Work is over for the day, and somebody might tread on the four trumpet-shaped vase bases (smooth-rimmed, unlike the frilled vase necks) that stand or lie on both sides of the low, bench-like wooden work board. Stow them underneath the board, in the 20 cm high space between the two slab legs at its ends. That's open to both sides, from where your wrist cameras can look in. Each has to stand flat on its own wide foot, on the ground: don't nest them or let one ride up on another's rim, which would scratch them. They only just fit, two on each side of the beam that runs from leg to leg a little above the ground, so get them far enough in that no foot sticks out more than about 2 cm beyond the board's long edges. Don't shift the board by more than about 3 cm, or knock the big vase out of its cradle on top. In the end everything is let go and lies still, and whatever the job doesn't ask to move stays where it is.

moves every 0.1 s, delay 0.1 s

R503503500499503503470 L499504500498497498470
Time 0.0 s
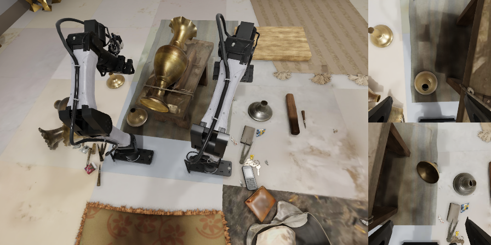C560 R538635373509587548598499482092 L425639395510589545598499481092

R506506501499506505470 L497508499495494496470
R510509502498510509486 L495514498492490494486
R513511502498514512500 L494517499490487491500
R515514502498518515500 L495520499489485489500
R515515503498520517500 L495521498488483488500
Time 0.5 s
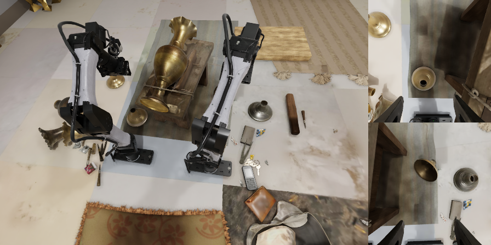C560 R542639374507590543596506471062 L423644395510593536599492492063

R515516502498521519500 L496522497487482487500
R515517503498521520500 L496522497486481486500
R515517503498521520500 L496522498486480486500
R515516503498521519500 L496522498487480486500
R515516503498521519500 L497522497487480486500
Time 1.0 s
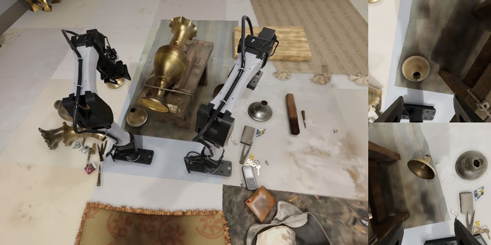C560 R550646375498593537581523447062 L420654393517596521596479517063

R515515503499522519500 L497521496487480486500
R516514503499522519500 L497521496486480486500
R516514503499522519500 L497521496486480487500
R516515503499522519500 L498521497486480487500
R516513504499522518500 L498521496487479487500
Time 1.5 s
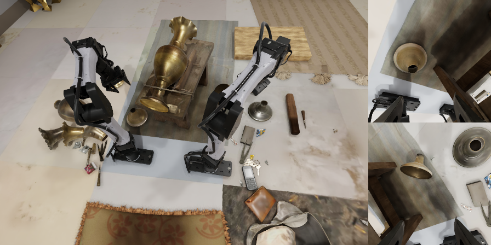C560 R557654375487593534558535426062 L417663391527596507585472544063

R517513504499522518500 L497521496487479487500
R518513504499523518500 L497520496486479487500
R519512504500523518500 L498520497486480487500
R519510505500523517500 L498520498486480487500
R519509505500522517500 L498519497486479487500
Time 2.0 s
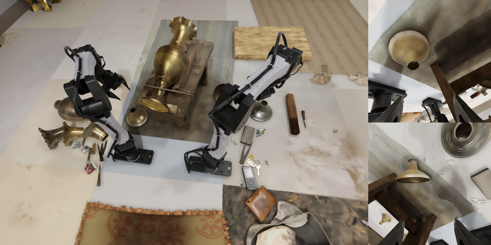C560 R564662375476591534527540412062 L415672389540592497567473569063

R520509506500522517500 L497519497486479487500
R521509505500523517500 L497518497486479487500
R521509505500523517500 L497518497486479487500
R521509505500523517500 L497517498487480487500
R521509505500523517500 L497516498487480488500
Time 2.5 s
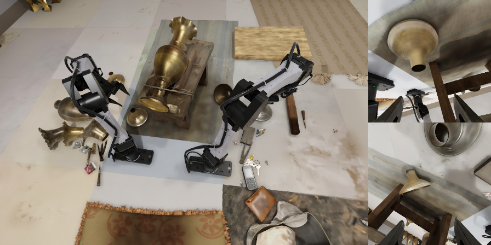C560 R572669375466586538494538408062 L413681386555583492544480588063

R522510505500523517500 L497514498488482489500
R522510505499523517500 L497513499488483489500
R523510505499523516500 L497511499489484490500
R523510505499523516500 L497510499489485490500
R524510504500523516500 L498507499490486491500
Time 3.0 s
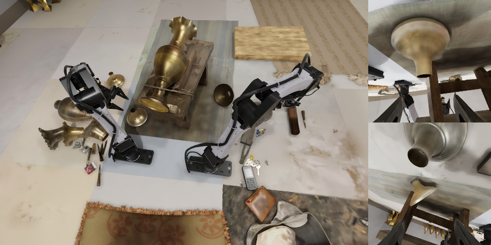C560 R579676375459580543462528412062 L411687385566575491524490597063

R525511505500524516500 L498506499491487492500
R526511505500524517500 L498504499492488492500
R525510505499523517500 L498504499492489493500
R519505504500517512500 L499502500494492494500
R517504504500515510500 L500501501496494496500
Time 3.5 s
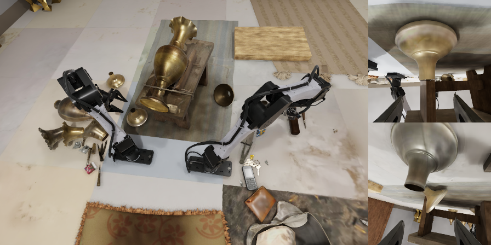C560 R587683375455574551436513424062 L409689384572569492513499599063

R517502504501514509500 L501500501498496497500
R518504503501514509500 L500500502499496498500
R516504502501512508500 L500500501499497498500
R515503503501511507500 L500500501499497498500
R515501504501510506500 L501500501499497498500
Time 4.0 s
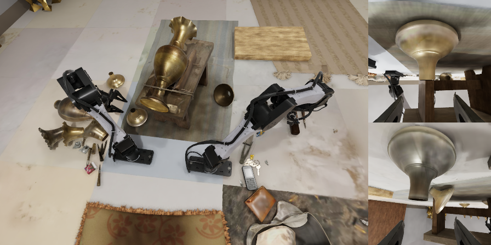C560 R590686375454570555426505433062 L409689384573568493511499599063

R515502503501510505500
R515503502501510506500
R514502502501509505500
R511500502501507504500
R509498502502506502500
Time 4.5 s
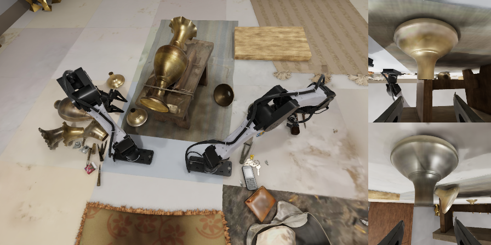C560 R592688376455568558421499439062 L410689384574567494509500600063

R509497502502504500500
R508497502502504500500
R507497501502503501500
R506497501502503500500
R505499501
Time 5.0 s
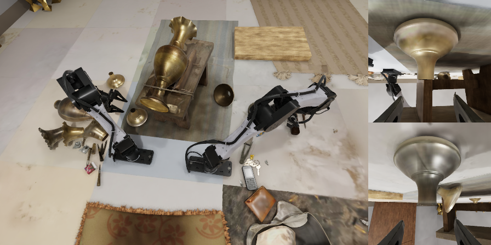C560 R594687376456567560419499442062 L410689384574567494509500600063

hold
hold
hold
hold
R495508505 L509508497
R490515511 L517516494
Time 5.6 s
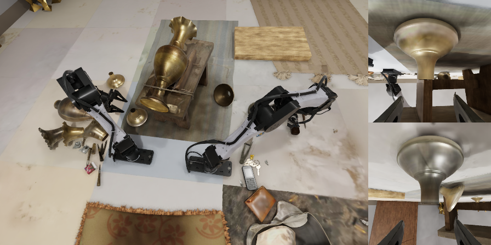C560 R596687377458567562418502443062 L410690384574567494508500600063

R481521516 L525520494
R474522521498499504500 L529518498
R474514521499499504500 L526510501
R476509516499499504500 L520505503
R483502508 L511499504
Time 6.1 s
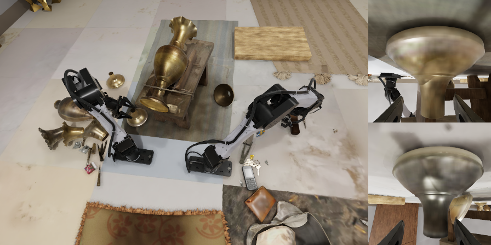C560 R592697383458567562418501443062 L419700381575566492508503600063

R487497504 L507496504
R489495503 L504494505503501502500
R490495503 L503494505504501502500
R490495503 L502494505504502502500
R490495503500498500495 L502494505504502502495
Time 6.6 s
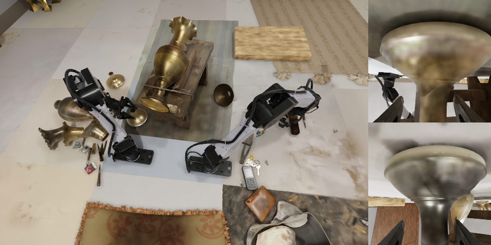C560 R591698383457566562417498444062 L420700381575565492507504600063

R492494502500498499495 L502495504504501502495
R495493501501499498495 L500496504503501501495
R498492500 L500498502
R500494500501500499495 L500500501500500500495
R501498501
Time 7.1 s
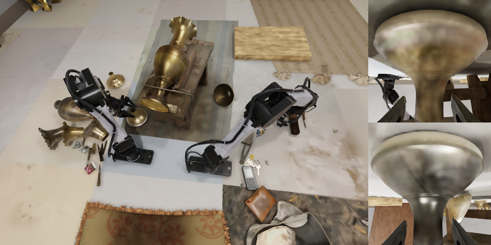C560 R589697384457566561418499443054 L421699381574567493508501600055

R500501500500500500494 L500500501500500500494
hold
R500501500500500500494 L500500501500500500494
hold
R500501500500500500460 L499500501500500500460
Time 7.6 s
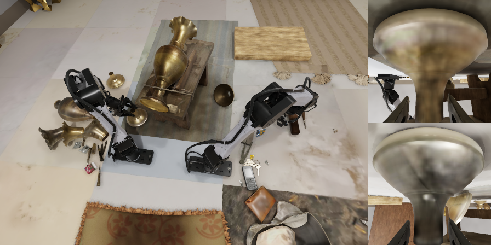C560 R589697384457566561418499443045 L421699382574566493508501600046

R500501501500500500460 L499500501500500500460
R500501500499500500466 L499501500500500501469
R500501500500500500466 L499501500500500500469
R500501500500500500466 L499501500500500500469
R500489500 L499491500
R500478500 L499482500
R491469497500496499490 L501473506500502501490
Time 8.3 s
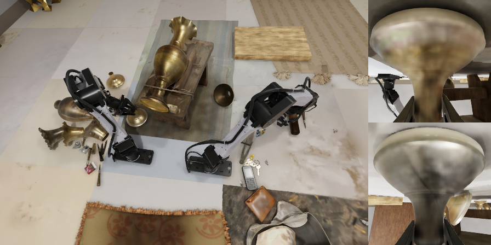C560 R588696383456566560418497443034 L421698381575566492509503600032

R484461494501492497490 L502469515502503501490
R476463492503488494490 L507476525504506501490
R472468492506485492490 L510485530503507500490
R466476489506483493490 L513492532501508499490
R473486491504487496490 L510498521498504498490
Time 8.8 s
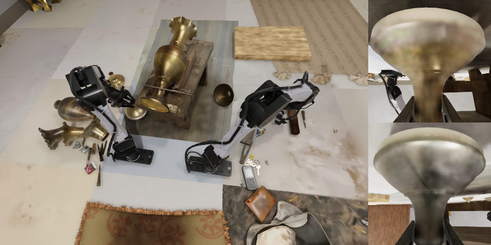C560 R576687379448568552426495433034 L423690390572568486519500598032

R472492491503487497490 L513502522498504498490
R468493489503485497490 L516502526498505498490
R459492486503483498490 L520504534499508497490
R472491491504487497490 L515503523499505497490
R472492493504487497490 L518504520499504497490
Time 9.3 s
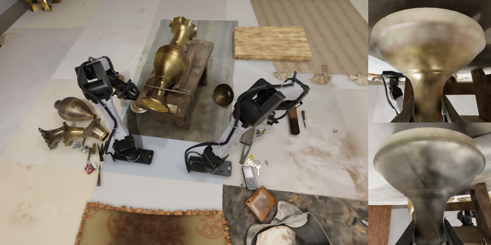C560 R563687375440568541439494421034 L429692400569568478530501595032

R467494493504486498490 L521503519499504498490
R458495491503483499490 L528505524499506498490
R455496494503482499490 L533506514498504497490
R456498497503482499490 L535506505498502497490
R456499498503483500490 L535506499498500497490
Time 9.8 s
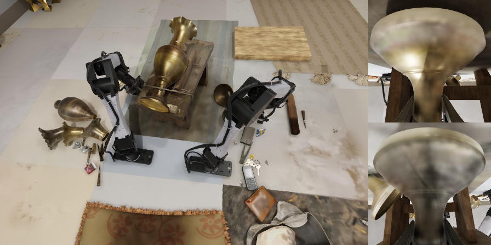C560 R547687372433568528457495410034 L439694407566570473539499592032

R471498499504488500490 L526504496496498497490
R472499502504490500490 L524502488495497496490
R469501505504489500490 L524500486496496497490
R459501507504487501490 L529499482497496497490
R469499505503491501490 L524492486499497497490
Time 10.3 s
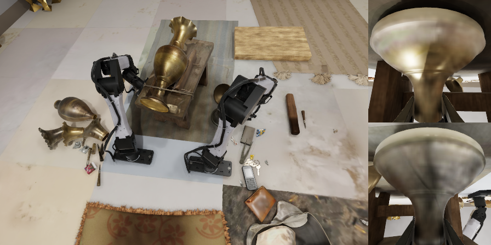C560 R532690373429568516476497403034 L449699405567569471539501592032

R470499507503493502490 L520493488498497498490
R467500510503494502490 L518495490498497498490
R459501512503492503490 L520494489499498497490
R468498508502496504490 L516495490498498498490
R469497511501500504490 L514495490498498498490
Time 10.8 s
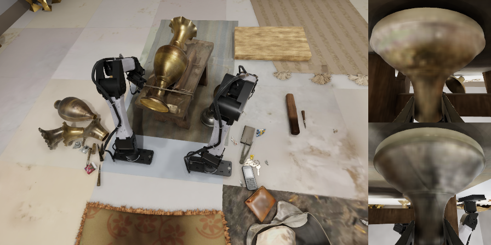C560 R518693376428569507491500400034 L456699402567568471538501592032

R467498514501503504490 L513496492499498498490
R459498517500503504490 L514496490
R468495511498504505490 L512496491
R469495510497505506490 L510497491
R470496512498505505490 L509497492
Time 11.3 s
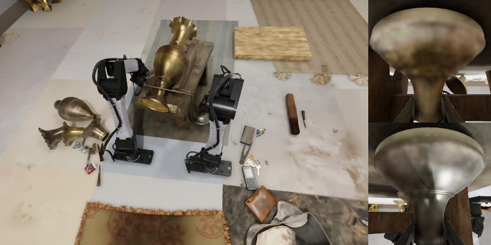C560 R506695381428569507492501400034 L460699401568568472538501593032

R468496513499504505490 L508497491
R471495509498504505490 L508498491
R477496507497504504490 L506498492
R482496505497504503490 L505498492
R485497505498503503490 L504498493
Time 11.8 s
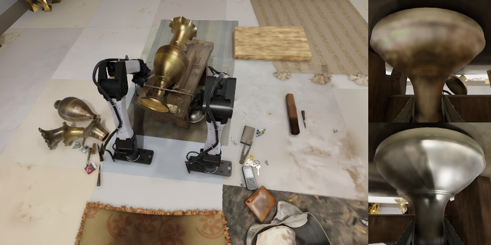C560 R495696385427568508490501401034 L463699400569567472537500593032

R488497504498502502490 L504498493
R490497503 L503498493
R491497503 L503498493
R491498504 L503498493
R491498504 L503498492
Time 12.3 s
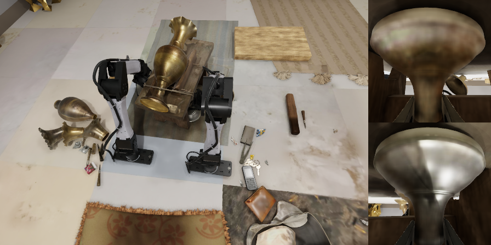C560 R491696386427568508489500401034 L464699399569567472537501593032

R493498503 L502498493
R496498502 L501498493
R498498501 L501498493
R499498501 L501498493
R499498501 L501498495
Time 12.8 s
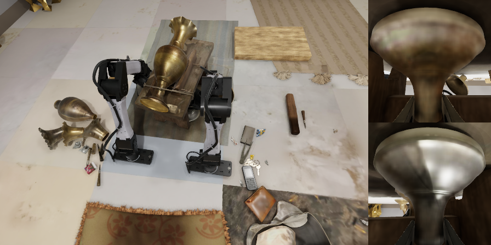C560 R490696387427568508488499401034 L464699398569567472537501593032

R499498501 L500498498
R499498501
R499498501
hold
hold
